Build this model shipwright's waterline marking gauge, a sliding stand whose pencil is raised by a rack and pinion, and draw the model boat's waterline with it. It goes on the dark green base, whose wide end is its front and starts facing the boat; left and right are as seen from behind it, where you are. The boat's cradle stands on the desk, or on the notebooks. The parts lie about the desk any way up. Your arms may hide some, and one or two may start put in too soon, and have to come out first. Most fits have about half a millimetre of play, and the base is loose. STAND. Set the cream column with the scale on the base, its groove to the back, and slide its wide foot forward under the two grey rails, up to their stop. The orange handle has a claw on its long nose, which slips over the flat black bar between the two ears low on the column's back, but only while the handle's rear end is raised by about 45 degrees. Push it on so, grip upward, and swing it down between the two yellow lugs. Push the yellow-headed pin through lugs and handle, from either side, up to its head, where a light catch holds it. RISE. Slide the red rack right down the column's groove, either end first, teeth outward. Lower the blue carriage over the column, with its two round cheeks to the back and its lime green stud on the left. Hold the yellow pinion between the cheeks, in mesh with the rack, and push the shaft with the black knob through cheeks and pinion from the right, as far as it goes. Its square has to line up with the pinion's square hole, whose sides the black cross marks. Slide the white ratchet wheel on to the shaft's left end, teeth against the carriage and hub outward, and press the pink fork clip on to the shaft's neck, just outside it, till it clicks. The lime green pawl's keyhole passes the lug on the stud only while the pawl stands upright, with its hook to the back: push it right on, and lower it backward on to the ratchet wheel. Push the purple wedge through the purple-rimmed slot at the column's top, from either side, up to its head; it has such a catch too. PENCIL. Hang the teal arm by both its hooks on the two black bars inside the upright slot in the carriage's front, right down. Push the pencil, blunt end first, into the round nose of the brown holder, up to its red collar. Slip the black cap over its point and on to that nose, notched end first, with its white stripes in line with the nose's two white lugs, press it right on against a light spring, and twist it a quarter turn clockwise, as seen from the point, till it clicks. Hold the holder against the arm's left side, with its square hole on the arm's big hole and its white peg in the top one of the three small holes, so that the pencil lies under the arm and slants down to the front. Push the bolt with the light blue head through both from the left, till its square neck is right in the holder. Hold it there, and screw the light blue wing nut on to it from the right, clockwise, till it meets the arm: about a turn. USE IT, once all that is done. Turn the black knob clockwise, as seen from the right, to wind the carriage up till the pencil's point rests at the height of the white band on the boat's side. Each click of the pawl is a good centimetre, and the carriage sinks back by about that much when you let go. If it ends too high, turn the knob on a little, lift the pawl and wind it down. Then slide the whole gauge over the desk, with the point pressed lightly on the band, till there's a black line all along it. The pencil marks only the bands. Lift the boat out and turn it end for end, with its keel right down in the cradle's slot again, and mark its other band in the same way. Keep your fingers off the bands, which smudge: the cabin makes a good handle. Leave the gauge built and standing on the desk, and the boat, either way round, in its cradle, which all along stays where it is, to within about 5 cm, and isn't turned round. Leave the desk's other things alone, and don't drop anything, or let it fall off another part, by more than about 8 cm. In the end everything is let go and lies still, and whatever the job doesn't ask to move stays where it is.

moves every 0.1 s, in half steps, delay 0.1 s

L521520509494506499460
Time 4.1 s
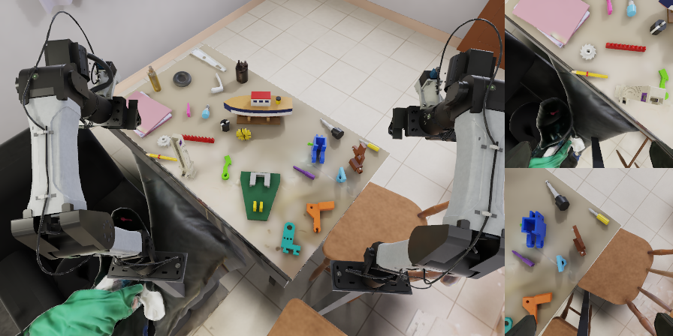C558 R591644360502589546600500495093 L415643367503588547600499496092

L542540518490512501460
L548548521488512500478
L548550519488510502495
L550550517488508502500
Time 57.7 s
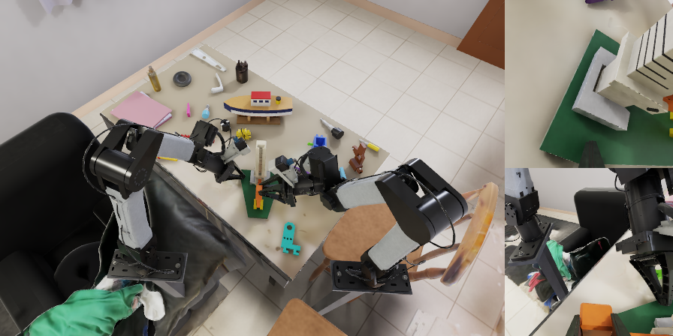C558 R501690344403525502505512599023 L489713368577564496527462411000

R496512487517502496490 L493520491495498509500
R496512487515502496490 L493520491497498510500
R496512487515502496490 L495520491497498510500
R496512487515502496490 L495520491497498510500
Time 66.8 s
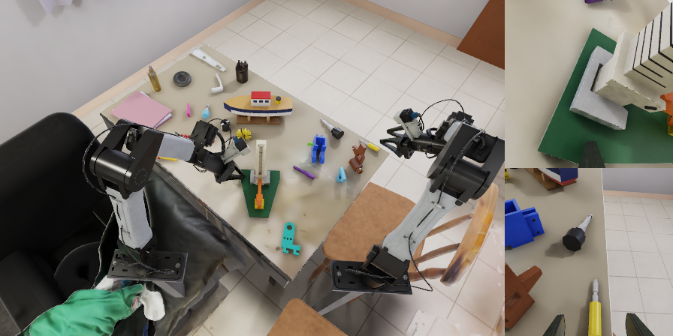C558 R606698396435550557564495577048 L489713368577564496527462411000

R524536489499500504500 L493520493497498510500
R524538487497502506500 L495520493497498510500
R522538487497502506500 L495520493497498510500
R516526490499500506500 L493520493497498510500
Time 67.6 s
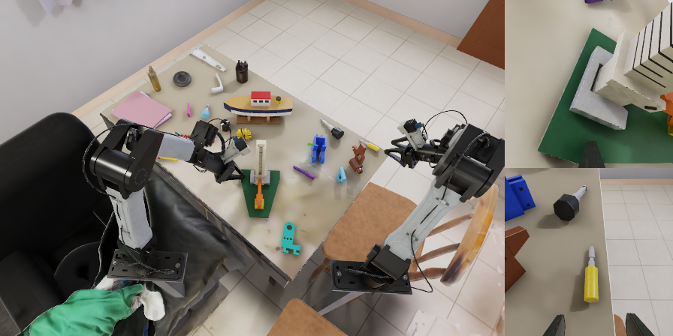C558 R611706394436552557565498576048 L489713368577564496527462411000

R485522506501500508500 L493520493497498510500
R483522508499500508500 L495520493497498510500
R475520503497498510500 L495520493497498510500
R472520496496496512500 L493520493497498510500
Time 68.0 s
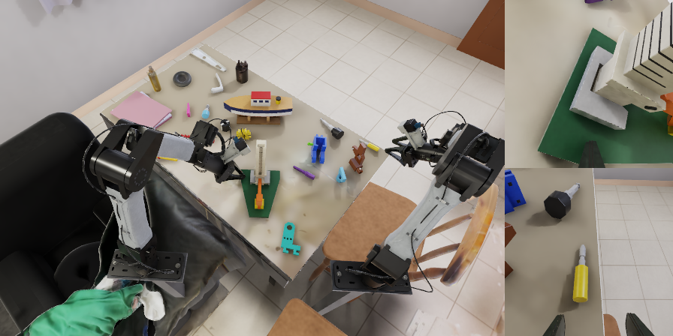C558 R611707396437552558566496575048 L489713368577564496527462411000

R477518495496496512500 L493520493497498510500
R481516493499498510500 L495520493497498510500
R481514493499498510500 L495520493497498510500
R481512493499498510500 L493520493497498510500
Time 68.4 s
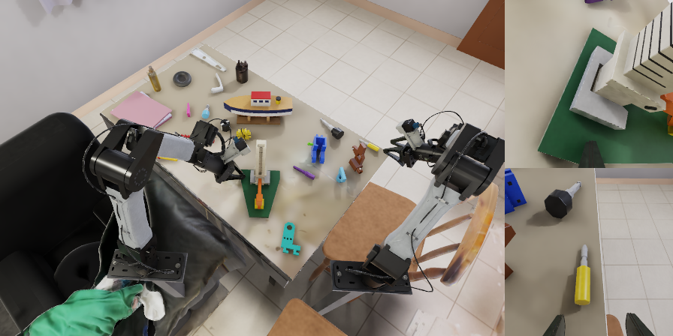C558 R611708396437552557566497575048 L489713368577564496526462411000

R480510495499498510500 L493520493497498510500
R484506496501498508500 L495520493497498510500
R490500499 L495520493497498510500
R496498499 L493520493497498510500
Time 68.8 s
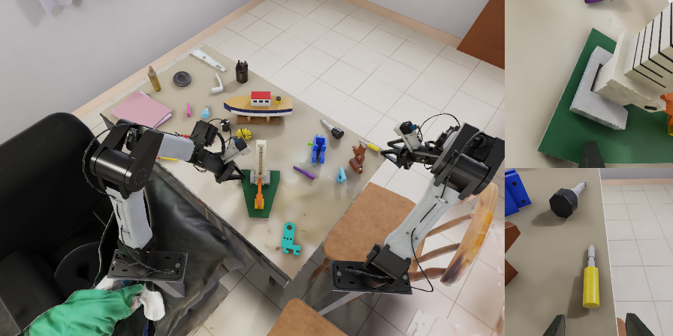C558 R609710395435551556565500576048 L489713368577564496526462411000

R500498502 L493520493497498510500
L495520493497498510500
L495520493497498510500
L493520493497498510500
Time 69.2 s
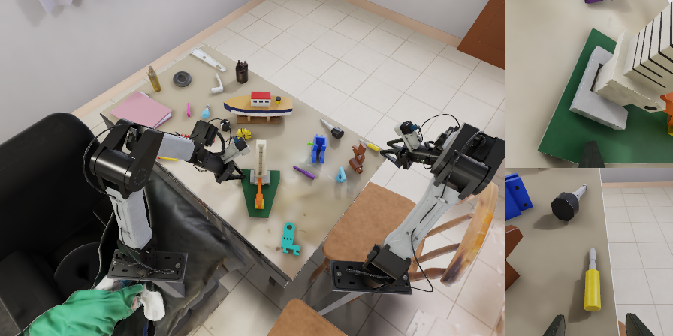C558 R608709395434549557565500576048 L489713368577564496526462411000

R498506500493502491500 L493520493497498510500
R494512501486506482500 L495520493497498510500
R489518505484506482500 L493520493497498510500
R491508509488506484500 L493520493497498510500
R498494512494506485500 L495520493497498510500
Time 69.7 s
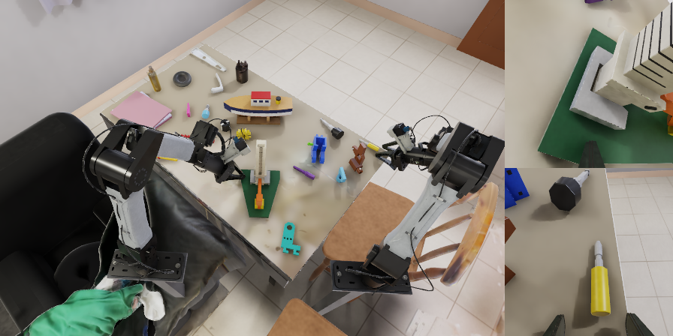C558 R605715396437556554566502575048 L489713368577564496526462411000

R502490512497506490500 L495520493497498510500
R500488512499504490500 L493520493497498510500
R498490512499502492500 L493520493497498510500
R497494510499502492500 L493520493497498510500
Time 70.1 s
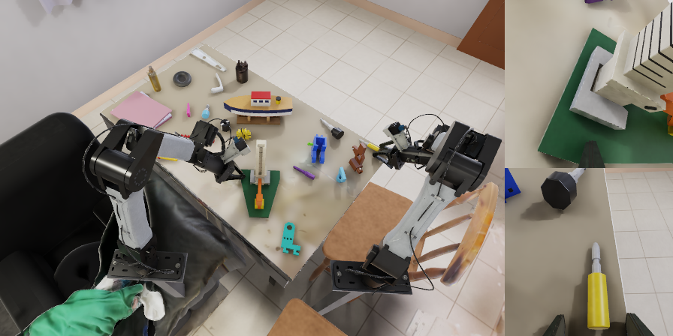C558 R604716398438557554567501574048 L489713368577564496526462411000

R497496510499502492500 L495520493497498510500
R499496506499502492500 L493520493497498510500
R504494503497502492500 L493520493497498510500
R504496499497502492500 L495520493497498510500
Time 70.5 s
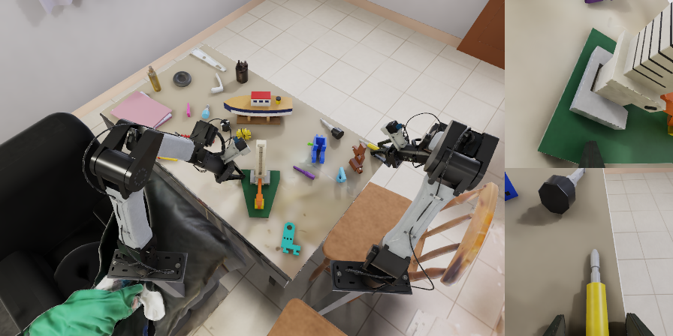C558 R603716399438557555567501574048 L489713368577564496526462411000

R506494499497502492500 L495520493497498510500
R504494499497502492500 L493520493497498510500
R504494499499502492500 L493520493497498510500
R504496499499502492500 L493520493497498510500
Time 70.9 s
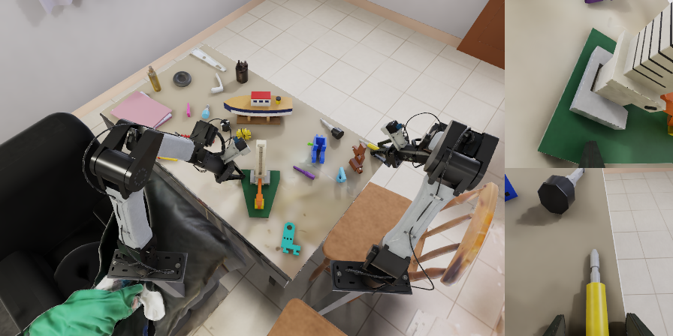C558 R603716399439557555567501574048 L489713368577564496526462411000

R506494501499500492500 L495520493497498510500
R506496501 L495520493497498510500
R506496501 L493520493497498510500
R506494503 L493520493497498510500
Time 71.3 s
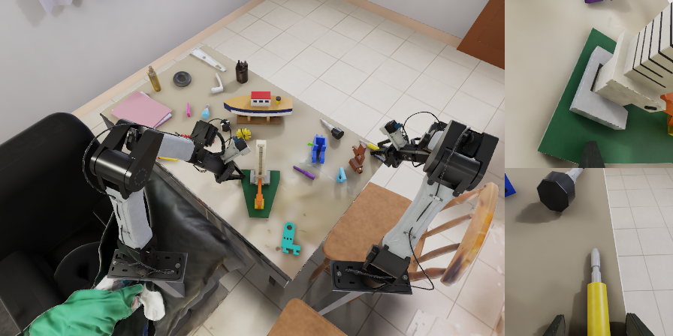C558 R603716399440559554567500574048 L489713368577564496526462411000

R506496503 L495520493497498510500
R504496503 L493520493497498510500
R504494503502500500460 L493520493497498510500
R504496503502500500460 L495520493497498510500
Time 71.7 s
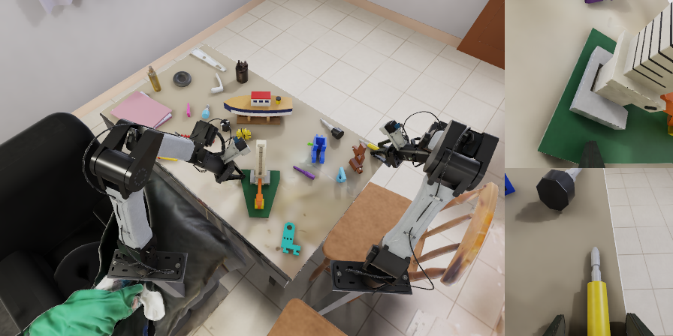C558 R603716398441560554567501574027 L489713368577564496526462411000

R503496505504500501473 L493520493497498510500
R503496505504500501486 L493520493497498510500
R503496505502500500486 L495520493497498510500
R501496504502500500486 L495520493497498510500
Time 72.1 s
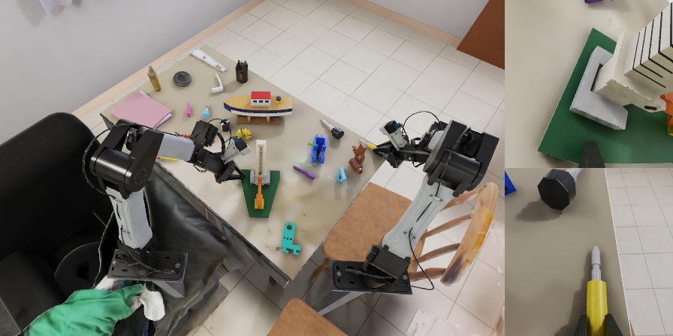C558 R603716399441560554567500574015 L489713368577564496526462411000

R501496504 L493520493497498510500
R501496504 L493520493497498510500
R501496504 L493520493497498510500
R501496504 L493520493497498510500
R499496504 L495520493497498510500
L495520491497498510500
L493520493497498510500
L493520493497498510500
L493520493497498510500
L495520493497498510500
L495520493497498510500
L493520493497498510500
L493520493497498510500
R498470500 L496478499502500502500
